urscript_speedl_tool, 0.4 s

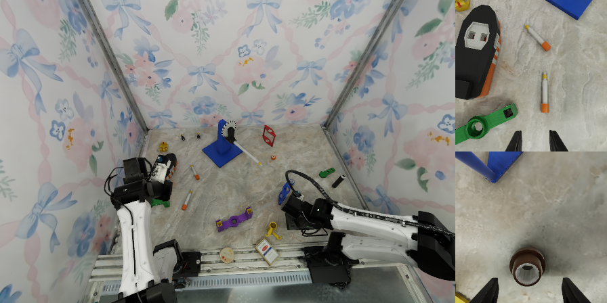R 291 818 266, 1 97 26, 100 -2 2, 55. L -227 646 341, 12 83 55, 98 -1 -19, 24. Camera 859, 1 78 62, 100 -1 0

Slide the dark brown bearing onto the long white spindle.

speedl(in_tool([0.001, 0.000, 0.027, 0.00, 0.00, 0.00]), a=5) # right
rq_move(102) # right
speedl(in_tool([-0.002, -0.001, 0.005, -0.01, -0.02, 0.00]), a=5) # left
rq_move(190) # left
